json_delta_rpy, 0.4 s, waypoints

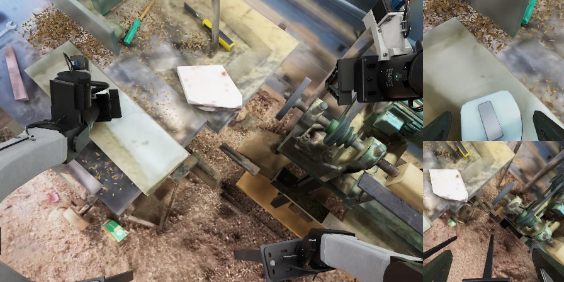R 276 -329 308, 45 1 -89, -3 -100 -2, 92. L 454 165 53, 73 -6 -68, -7 -100 0, 92. Camera 57 1 729, 33 -14 -93, -17 -98 9

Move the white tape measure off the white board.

{"right": {"position": {"x": 0.0, "y": 0.0, "z": 0.1}}, "left": {"position": {"x": -1.3, "y": 1.0, "z": -11.8}, "rotation": {"roll": 0.1, "pitch": 0.2, "yaw": 0.0}}}
